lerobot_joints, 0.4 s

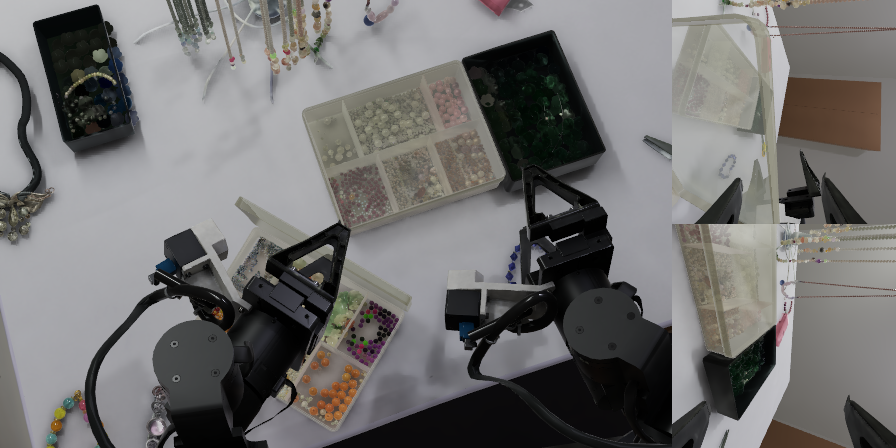R joints 25 44 10 9 34 -76, 276 -205 120, 92 -19 -35, 35 -6 94, 91. L joints -22 85 37 28 40 -77, 325 -21 168, 43 -87 -26, 12 -23 97, 54. Camera 163 70 1007, 21 -12 -97, -51 -86 0
{"right_j1.pos": 25.3, "right_j2.pos": 44.4, "right_j3.pos": 10.0, "right_j4.pos": 8.8, "right_j5.pos": 34.2, "right_j6.pos": -75.7, "right_grip.pos": 100, "left_j1.pos": -22.4, "left_j2.pos": 84.8, "left_j3.pos": 36.9, "left_j4.pos": 27.8, "left_j5.pos": 40.3, "left_j6.pos": -76.9, "left_grip.pos": 59}

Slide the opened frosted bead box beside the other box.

{"right_j1.pos": 25.3, "right_j2.pos": 44.4, "right_j3.pos": 10.0, "right_j4.pos": 8.8, "right_j5.pos": 34.2, "right_j6.pos": -75.7, "right_grip.pos": 99, "left_j1.pos": -20.6, "left_j2.pos": 82.2, "left_j3.pos": 36.4, "left_j4.pos": 25.4, "left_j5.pos": 39.3, "left_j6.pos": -78.1, "left_grip.pos": 60}
